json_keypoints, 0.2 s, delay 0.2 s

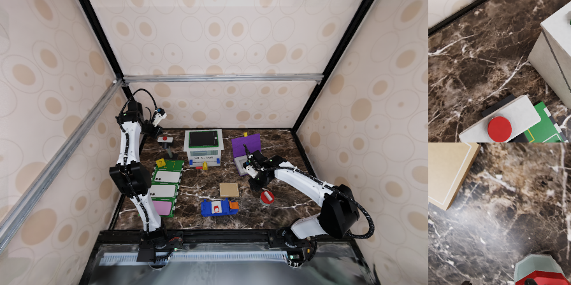R 223 -156 108, 6 10 -99, 53 -85 -5, 37. L 470 343 264, 50 -31 -81, -56 -83 -3, 0. Camera -130 60 887, 64 -1 -76, -1 -100 0
{"right": {"points": [215.3, -168.6, 227.1, 207.9, -132.3, 109.5, 237.9, -180.1, 106.4]}, "left": {"points": [409.3, 379.7, 360.5, 464.0, 334.3, 263.3, 475.1, 350.9, 263.9]}}

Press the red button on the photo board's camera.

{"right": {"points": [196.1, -209.1, 229.3, 181.1, -184.9, 109.4, 209.2, -233.6, 109.2]}, "left": {"points": [409.7, 385.6, 353.3, 462.1, 340.3, 254.8, 472.9, 357.1, 254.8]}}
